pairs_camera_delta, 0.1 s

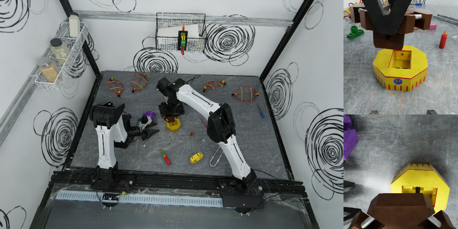R -8 5 985, -14 50 85, 97 -12 23, 77. L -87 71 1021, 93 -16 33, 32 79 -52, 43. Camera 930, 1 -55 -84

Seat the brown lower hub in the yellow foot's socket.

R: position x=+18 y=+20 z=+20 rotation rx=-3.3 ry=+6.1 rz=-2.9 grip=-41 | L: grip=+1
